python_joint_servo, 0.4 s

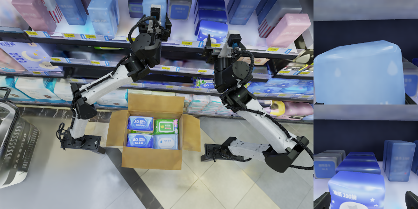R joints 43 68 71 11 42 -11, 338 -238 494, 98 0 18, 0 -100 2, 93. L joints -57 122 130 14 -55 19, 416 13 510, 98 1 21, 1 -100 -2, 74. Camera -149 -21 966, 39 1 -92, 7 -100 2
right.servo_j([0.758, 1.194, 1.237, 0.199, 0.740, -0.186])
right.gripper.move(0.093)
left.servo_j([-0.991, 2.129, 2.264, 0.238, -0.966, 0.331])
left.gripper.move(0.074)

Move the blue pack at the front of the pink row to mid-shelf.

right.gripper.move(0.094)
left.servo_j([-1.005, 2.146, 2.253, 0.229, -0.985, 0.310])
left.gripper.move(0.063)
